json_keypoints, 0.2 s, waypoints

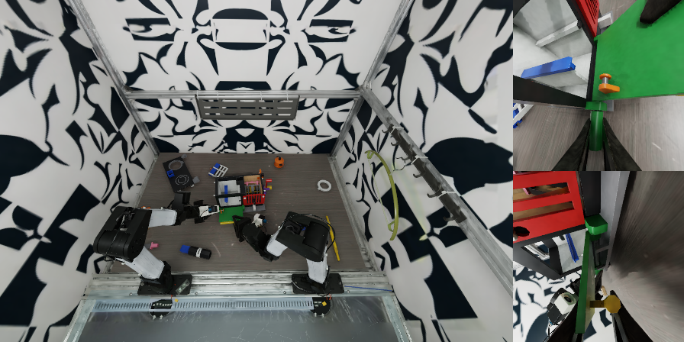R 253 39 63, 72 60 -35, -41 -4 -91, 30. L 315 154 37, 39 -66 -64, -90 -13 -42, 17. Camera -129 -46 891, 63 -2 -77, -1 -100 1
{"right": {"points": [166.1, -32.1, 105.0, 263.1, 40.4, 86.1, 242.6, 38.6, 40.3]}, "left": {"points": [267.3, 233.1, 113.1, 298.1, 151.4, 28.8, 331.3, 156.1, 44.4]}}

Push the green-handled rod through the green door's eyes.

{"right": {"points": [166.2, -32.3, 104.8, 257.0, 39.7, 72.1, 248.8, 39.0, 53.8]}, "left": {"points": [267.3, 233.1, 113.1, 298.7, 151.4, 29.1, 330.8, 156.1, 44.2]}}
